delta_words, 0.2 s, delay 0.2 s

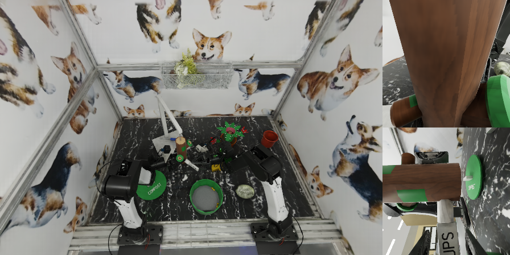R 8 780 429, -97 2 -26, 2 100 0, 42. L -59 759 463, 93 7 37, 37 -1 -93, 50. Camera 893, -1 75 66, 100 1 0

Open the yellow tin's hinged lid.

R right 47 down 14 near 4 tipright 4 open 1 L left 1 up 1 away 1 tipaway 1 ccw 1 close 11
